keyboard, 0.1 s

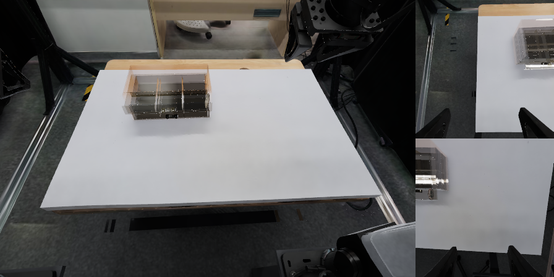R 182 197 325, -8 94 33, 99 5 10, 62. L -326 213 247, -4 79 61, 100 2 5, 81. Camera 460, 3 82 57, 100 -3 0

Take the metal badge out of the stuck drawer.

R> a12 f5 w4 k1 x7 L> d11 f7 w1 i1 x4
